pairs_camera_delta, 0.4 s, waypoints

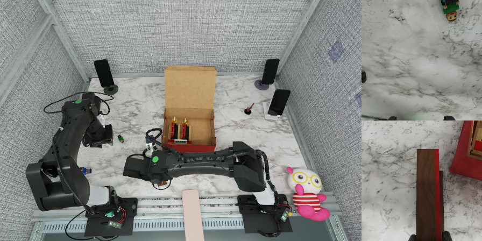R -102 167 792, -14 0 99, 97 -21 13, 18. L -307 98 800, 1 55 83, 97 -22 14, 39. Camera 856, 0 -55 -84

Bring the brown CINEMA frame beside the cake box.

R: position x=+0 y=-2 z=+0 rotation rx=+0.3 ry=-0.4 rz=-0.1 grip=-18 | L: position x=+0 y=+0 z=+0 rotation rx=+0.0 ry=+0.1 rz=+0.0 grip=+1
